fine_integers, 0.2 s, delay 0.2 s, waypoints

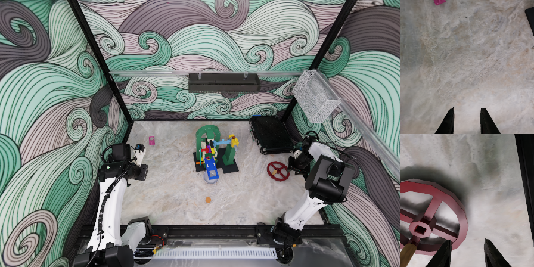R 298 -457 52, 0 0 -100, -41 -91 0, 39. L 233 324 189, 46 -7 -88, -14 -99 0, 30. Camera -126 57 887, 64 0 -76, 0 -100 0
29760,-45724,5185,-30670,6624,-20,3896,23290,32370,18950,30085,-2126,7497,3018

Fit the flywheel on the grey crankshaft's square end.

30776,-45634,4128,-31107,4668,-51,3920,23277,32366,18987,30144,-2082,7454,3060
